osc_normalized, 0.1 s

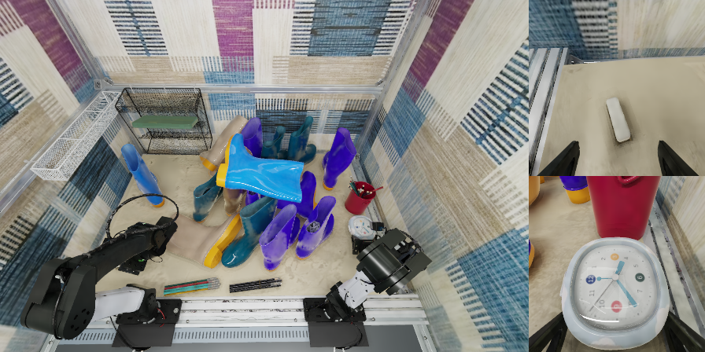R 247 -481 23, 86 -1 -52, -1 -100 0, 91. L 152 407 79, 4 79 -61, 100 -4 2, 71. Camera -133 -68 868, 64 -1 -77, -1 -100 1

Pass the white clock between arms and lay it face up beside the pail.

[0.000, 0.000, 0.000, 0.000, 0.000, 0.000, -0.74, -0.001, 0.000, -0.002, 0.000, 0.000, 0.000, -0.52]
